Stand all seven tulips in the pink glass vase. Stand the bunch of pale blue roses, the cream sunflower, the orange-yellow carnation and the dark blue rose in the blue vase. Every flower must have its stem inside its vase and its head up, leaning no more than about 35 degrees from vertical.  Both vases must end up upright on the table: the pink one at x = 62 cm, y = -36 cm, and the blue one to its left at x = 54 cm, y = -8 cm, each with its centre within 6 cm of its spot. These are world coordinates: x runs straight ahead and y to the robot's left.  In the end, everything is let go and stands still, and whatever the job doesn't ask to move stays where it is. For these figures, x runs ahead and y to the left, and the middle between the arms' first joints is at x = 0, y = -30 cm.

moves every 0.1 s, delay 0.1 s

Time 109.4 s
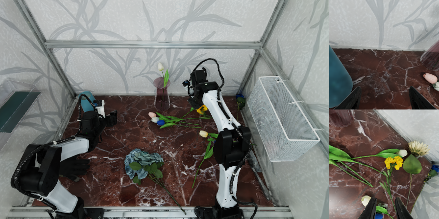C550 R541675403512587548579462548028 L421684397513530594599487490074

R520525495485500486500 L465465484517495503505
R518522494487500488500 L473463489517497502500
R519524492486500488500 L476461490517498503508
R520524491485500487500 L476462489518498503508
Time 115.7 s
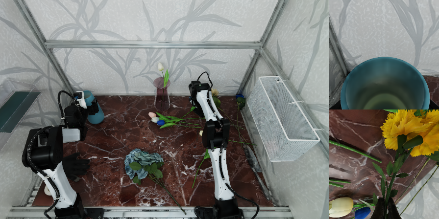C550 R560704405545589509572458556004 L389679417496507600600500504080

R495473491508500503498 L500491498497500500490
R492460484514500506498 L500483497497500500490
R488451480520500508498 L500470496
R483442491528500511498 L500457496
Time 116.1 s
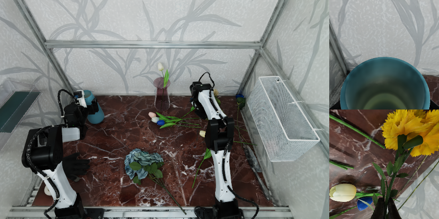C550 R561696396544589510573458554004 L389679418496512599600499504080

R484463504524500509498 L500457496
R484488510514499507498 L500457496505500500490
R486509514506498505498 L500457497508500501490
R488518511501498504498 L500456498510500501490
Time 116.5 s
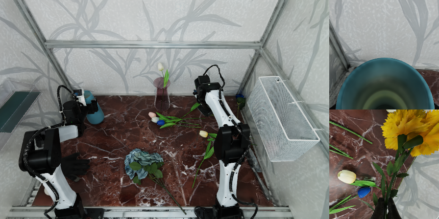C550 R560681394540587528576451543004 L389679417496520598600499504080

R489519508499498503498 L501456498511501501490
R489517507499498503498 L501456498511501501490
R491516506 L501457498511501501490
R494515503 L501457499512501501490
